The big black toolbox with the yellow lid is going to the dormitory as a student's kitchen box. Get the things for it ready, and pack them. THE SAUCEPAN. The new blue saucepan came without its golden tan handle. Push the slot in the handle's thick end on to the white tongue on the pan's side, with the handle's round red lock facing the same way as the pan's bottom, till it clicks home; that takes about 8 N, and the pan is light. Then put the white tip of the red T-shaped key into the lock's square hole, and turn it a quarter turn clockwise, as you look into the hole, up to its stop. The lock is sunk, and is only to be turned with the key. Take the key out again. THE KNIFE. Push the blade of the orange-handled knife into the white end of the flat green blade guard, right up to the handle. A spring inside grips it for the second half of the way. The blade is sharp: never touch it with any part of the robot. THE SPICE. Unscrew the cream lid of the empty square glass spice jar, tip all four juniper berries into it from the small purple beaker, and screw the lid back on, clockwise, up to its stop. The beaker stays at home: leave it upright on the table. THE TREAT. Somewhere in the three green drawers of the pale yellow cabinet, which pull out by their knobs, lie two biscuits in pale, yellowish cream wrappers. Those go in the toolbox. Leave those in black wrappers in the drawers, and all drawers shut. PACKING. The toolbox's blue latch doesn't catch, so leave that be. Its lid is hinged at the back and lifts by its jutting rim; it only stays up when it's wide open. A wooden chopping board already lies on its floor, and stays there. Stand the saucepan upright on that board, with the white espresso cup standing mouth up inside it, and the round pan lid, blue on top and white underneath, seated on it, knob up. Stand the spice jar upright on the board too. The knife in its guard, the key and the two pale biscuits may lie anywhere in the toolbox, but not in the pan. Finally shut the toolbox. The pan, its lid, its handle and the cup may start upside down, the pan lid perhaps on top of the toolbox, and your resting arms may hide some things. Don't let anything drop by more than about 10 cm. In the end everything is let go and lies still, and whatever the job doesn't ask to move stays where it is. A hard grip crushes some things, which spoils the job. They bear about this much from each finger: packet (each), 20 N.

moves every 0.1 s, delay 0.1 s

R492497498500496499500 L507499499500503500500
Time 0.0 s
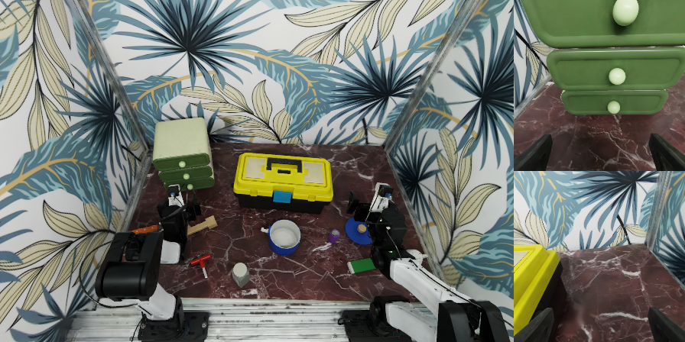C552 R596683375506522597600505493089 L433702381479530593598502521089

R484494495500492499500 L514497498500507500500
R472493491499486498500 L526495495500512500500
R459491488500480497500 L537492493501517500500
R453499487499477496500 L545490492501521500500
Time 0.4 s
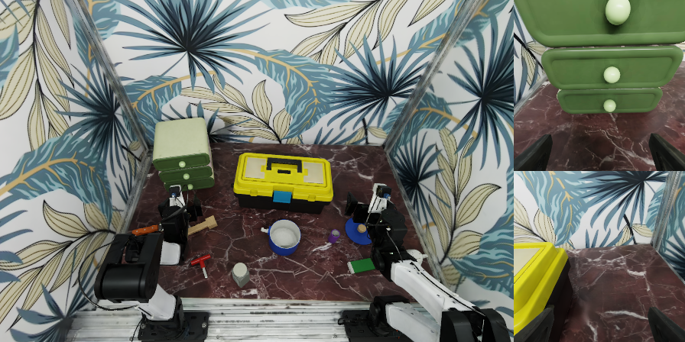C552 R591682373499522598600505500089 L436701380483530594599501517089

R452508486498475495500 L547491492501523500500
R462511488498480495500 L537494493500519500500
R464517487498481496500 L538495492500519501500
R463519487500481496500 L540495491500520501500
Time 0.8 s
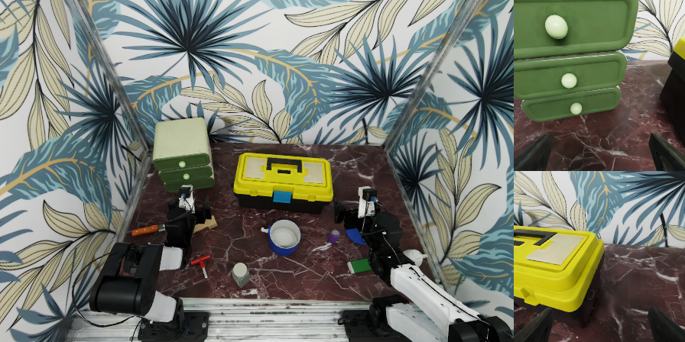C552 R578683369479524595598502521089 L448698379502528596600500498089

R467517489500483497500 L537495491500519501500
R470515491502484497500 L540494491500520501500
R473509494505486498500 L544493490501522501500
R479504496505489499500 L537494492501519501500
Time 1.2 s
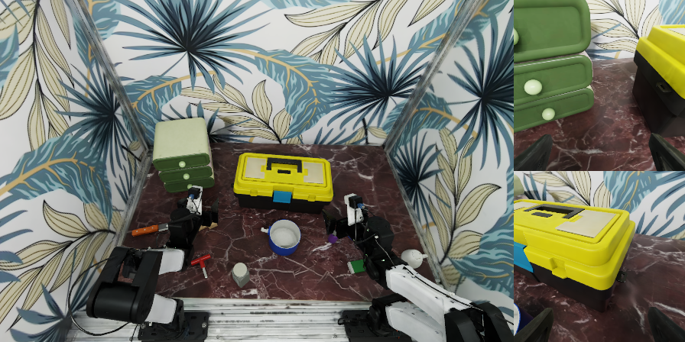C552 R569692365465530589593500537089 L459697377518529594598500481089

R486497498506493500500 L538490492502519500500
R493488500507496501500 L538487493502519500500
R495488500506497501500 L536485495503518500500
R496493499504497500500 L533484497504517500500
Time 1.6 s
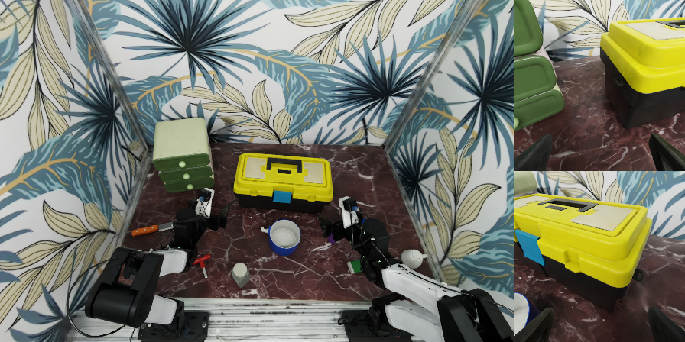C552 R566694365460529587591500542089 L469697374534530589593499464089

R496494499503498500500 L529486497504515500500
R497495499503498500500 L528487496503514500500
R498496500 L525488497503512500500
R499497500 L519490499502510500500
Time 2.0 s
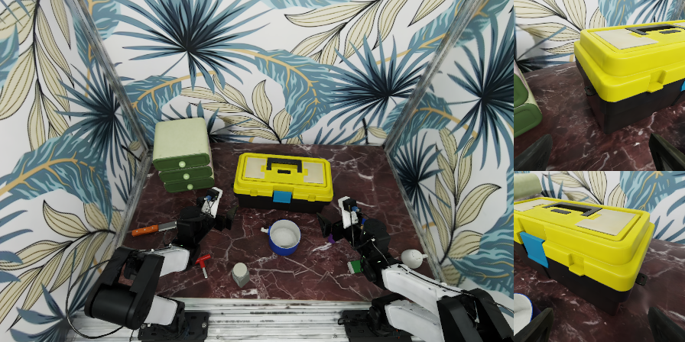C552 R565693365458527587590499544089 L477695373546528584588499453089

L516490499502509500500
L515491499502508500500
L516492499502508500500
L516492499503508500500
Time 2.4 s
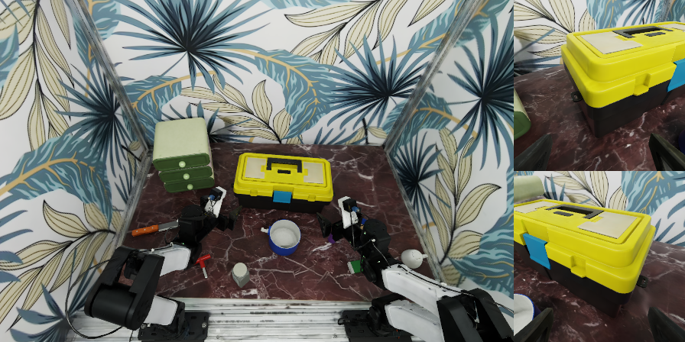C552 R565692365458526587590498544089 L480694372551528582585499447089

L516491500503508500500
L513492500502507500500
L510492501502505500500
L507494501502504500500
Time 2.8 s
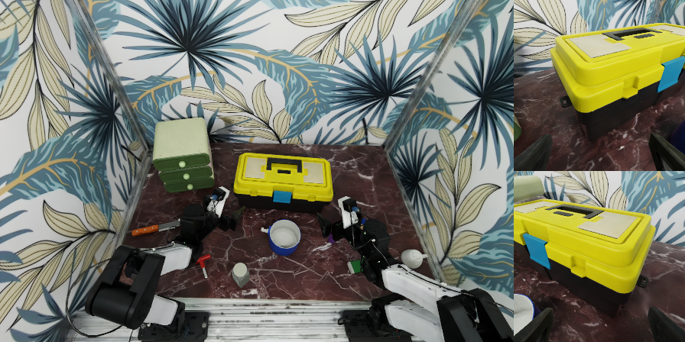C552 R565692365458526587590498544089 L483694372554527579583499444089

L507494501502503501500
L506494501502503501500
L506494501502503500500
L504494502502502500500
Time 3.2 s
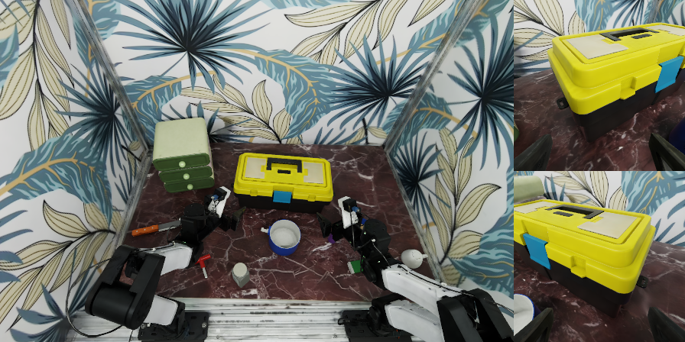C552 R565692365458526587590498544089 L484693372555527579582499443089

L503496501
L502498500
hold
hold
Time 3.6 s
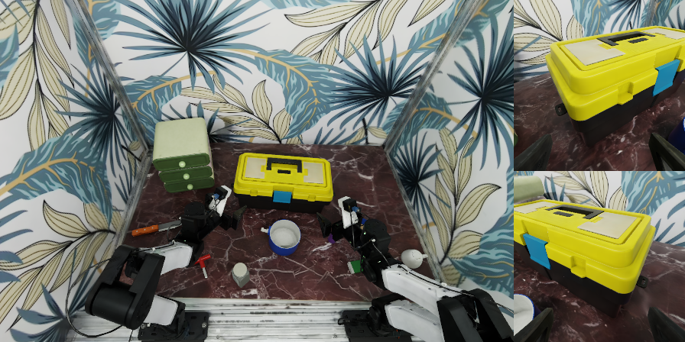C552 R565692365458526587590498544089 L485692372557526578581500441089

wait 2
R500501506 L502500506
R500501512 L503500512
R499501522 L506500519
R498496530 L508500522
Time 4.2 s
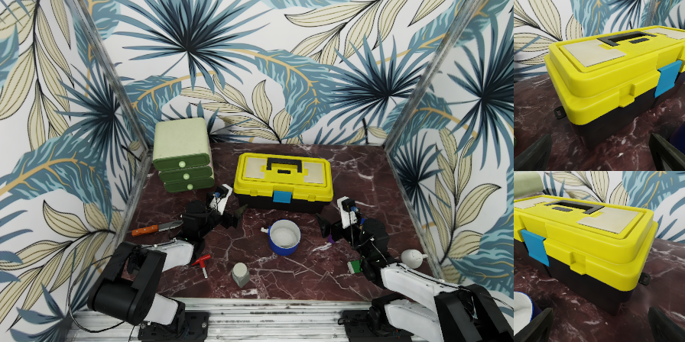C552 R564695365457529586589499545089 L486692374557527578581500441089

R496490531504500501500 L509499521
R494488528505500501500 L510498518
R494488519505500501500 L508498512
R493490513505500500500 L505498507
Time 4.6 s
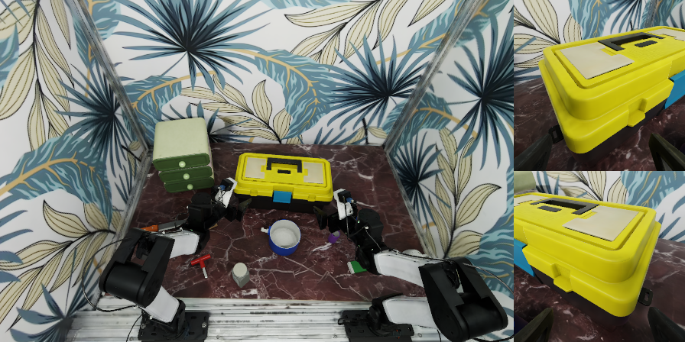C552 R564695373458529586590499544089 L489693380558527577580500440089

R490491506504498501500 L507498500501500499500
R485491501504495501500 L510497496501503498500
R481490499503493502500 L513496492501505498500
R479490497503493502500 L518495488501507497500
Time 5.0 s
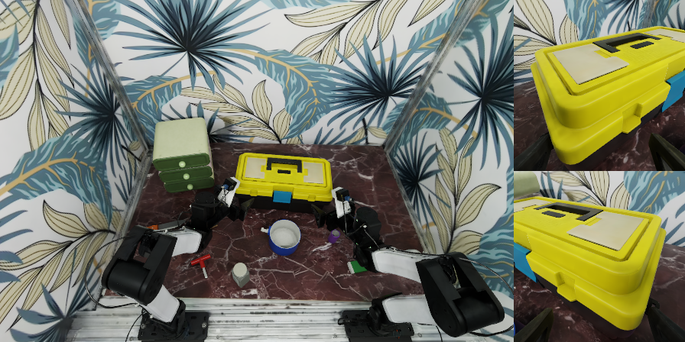C552 R561694374456528585589499546089 L491693381559527576579500439089

R477489496503491503500 L523494484501510497500
R472488493504489503500 L528493480501513496500
R472488493504488503500 L528493480501513496500
R473488493503488504500 L528493480501513496500
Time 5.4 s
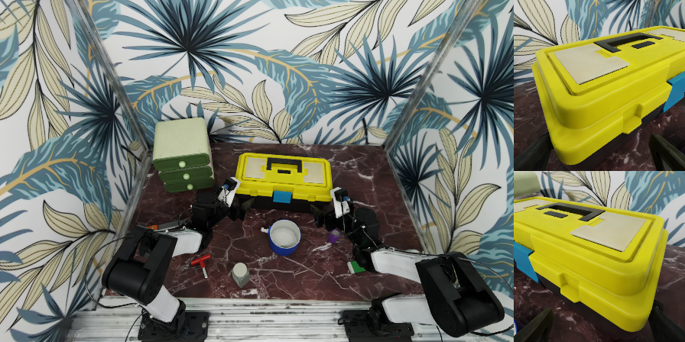C552 R561694374457528586589498545089 L491693381558527577580501440089

R473488493503488504500 L527493480501513496500
R473488493503487504500 L527493480501514495500
R473480494505487504500 L528485481502514495500
R472472495506487504500 L528477482504515495500
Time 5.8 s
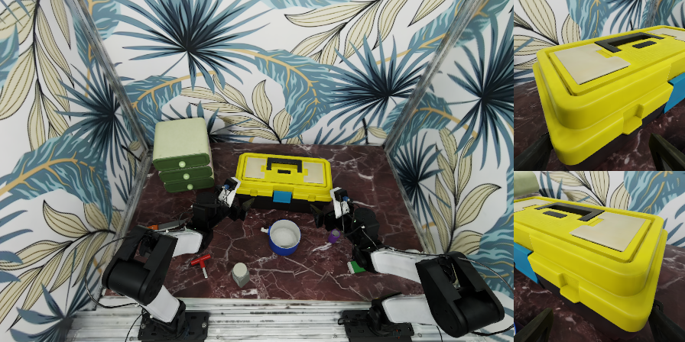C552 R561694374457528586589498545089 L491693381557527577580501440090

R472464496506487504500 L528469483504515495500
R473456498506487504500 L529460485504515495500
R473446503507487504500 L529450489504515495500
R473441506507486504500 L530445492504515495500
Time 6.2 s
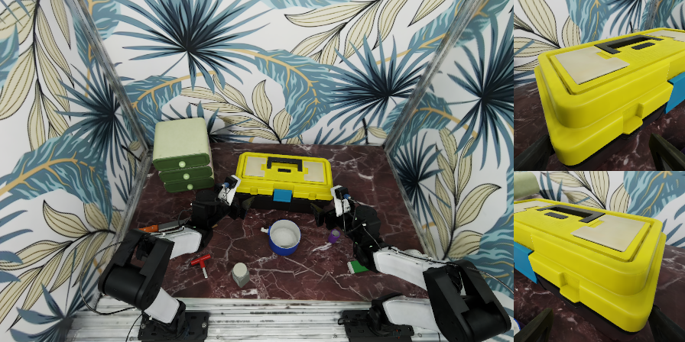C552 R561691374458529586589499545089 L491689381557528577580501440090

R473441510507486504500 L530444496504515495500
R473443511506485504500 L531446498503515495500
R473449512505484503500 L531452501502516495500
R472453514504484503500 L531455503502516495500
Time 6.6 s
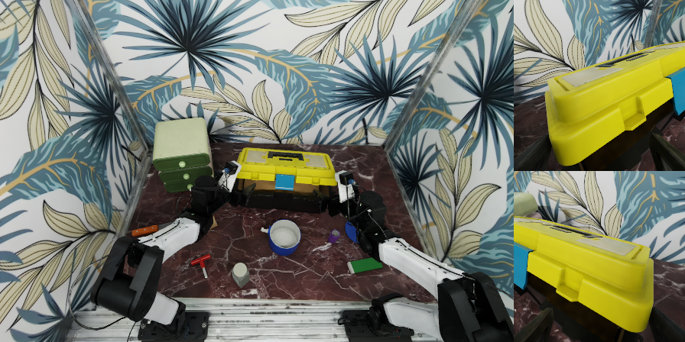C552 R562677380459525588590498543089 L492676387556526578581502441090

R472457517503483502500 L532458506502516496500
R472460520503483502500 L532461509502516496500
R471464522503483502500 L534464511502517496500
R471469523503483501500 L534468512501517496500
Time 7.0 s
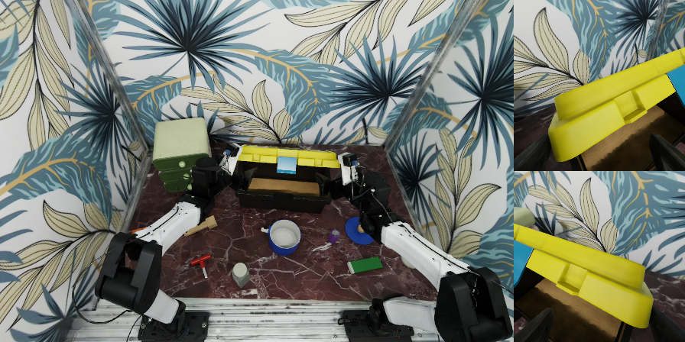C552 R562666389459524588591499542089 L493666395556526579581502442090

R471473525503482501500 L535472514501518496500
R470477526502482501500 L536475515501518496500
R470482527501482502500 L537481515501518496500
R470487528500482502500 L538485515500518497500
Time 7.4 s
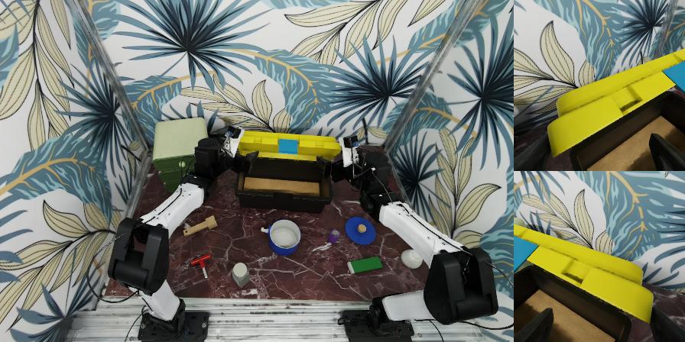C552 R563659401459524588591498542089 L495659407556525579582501442090

R469492528500482502500 L539490515500518497500
R468496528500483501500 L540495515499519497500
R468501523499483501500 L540499511499519497500
R467504519499483501500 L541502506499519497500
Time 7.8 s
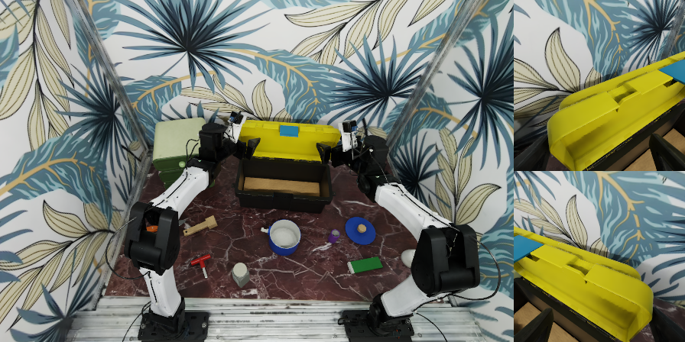C552 R564657413459524588590498543089 L496657420555526579582501443090

R466505512499483502500 L540503499499519497500
R465505507499483502500 L540503494499519497500
R465505500499483502500 L539502487499519497500
R465504495499483502500 L539501482499519497500
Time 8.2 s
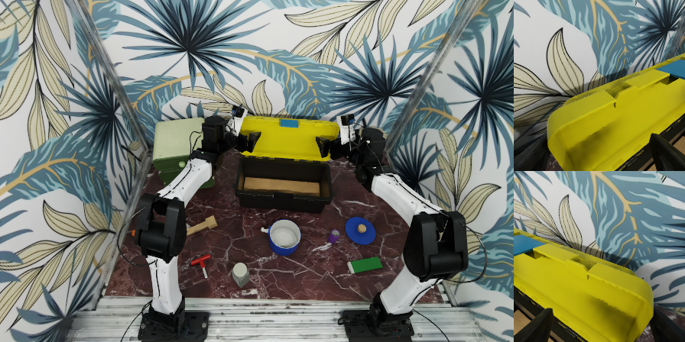C552 R565658421459524588590498543089 L496658427555526579582501442090

R464503492499483502500 L538501479499518497500
R464503492499483502500 L538501479499518497500
R464503492499483502500 L538500479499518497500
R464503492499483502500 L538500479499518497500
R473504494499486501500 L529501483499516498500
R482504496499489501500 L520501487499513498500
R491505498498491501500 L511502491499510499500
R499506500498495500500 L502502496499507499500
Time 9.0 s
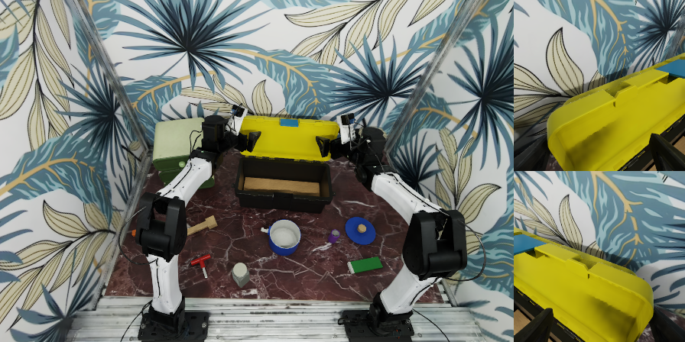C552 R565658421458524587590498544089 L496658428556526579581500442090

R507506502498498499500 L494503500499503500500
R515507505498502499500 L486503504499499500500
R514507497 L483504498
R513506489 L483504491
